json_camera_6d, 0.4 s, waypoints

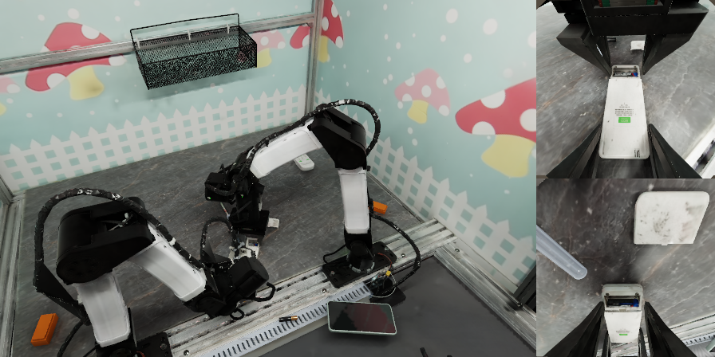R -48 171 953, 3 79 61, 99 8 -15, 51. L -66 241 888, 13 -6 99, 99 10 -13, 54. Camera 759, -1 -78 -63
{"right": {"position": [-0.048, 0.171, 0.953], "rotation": [0.168, -0.609, 0.775, 0.985, 0.078, -0.152], "gripper": 0.051}, "left": {"position": [-0.066, 0.241, 0.888], "rotation": [0.096, -0.993, -0.069, 0.987, 0.104, -0.126], "gripper": 0.054}}

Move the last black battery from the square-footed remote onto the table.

{"right": {"position": [-0.049, 0.177, 0.958], "rotation": [0.167, -0.616, 0.770, 0.986, 0.085, -0.145], "gripper": 0.050}, "left": {"position": [-0.066, 0.241, 0.888], "rotation": [0.096, -0.993, -0.069, 0.987, 0.104, -0.126], "gripper": 0.013}}
